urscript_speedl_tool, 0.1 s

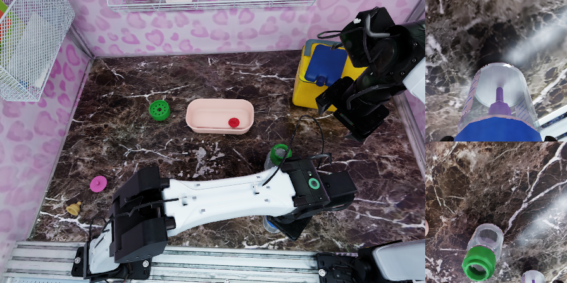R 229 476 284, -4 99 15, 61 14 -78, 67. L 104 620 111, -2 100 0, 74 1 -67, 61. Camera 699, -7 88 46, 100 8 0

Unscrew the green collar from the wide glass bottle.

speedl(in_tool([0.000, 0.000, 0.000, 0.00, 0.00, 0.00]), a=5) # right
rq_move(71) # right
speedl(in_tool([0.000, 0.000, 0.000, 0.00, 0.00, 0.00]), a=5) # left
rq_move(85) # left
